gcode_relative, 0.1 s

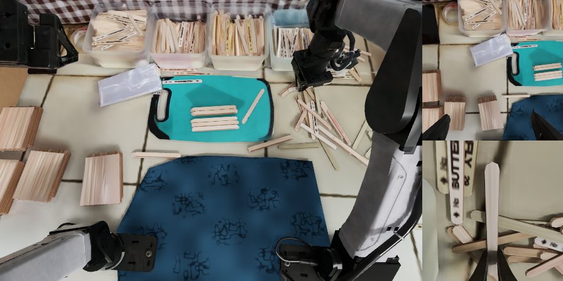R 437 -210 15, -1 -1 -100, -96 -28 1, 10. L 276 271 299, 45 0 -89, -1 -100 0, 92. Camera 53 2 555, 36 4 -93, 6 -100 -2

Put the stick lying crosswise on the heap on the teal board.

T1 G91 G1 X-0.3 Y0.0 Z-0.4 A0.0 B0.0 C0.0 S2.2
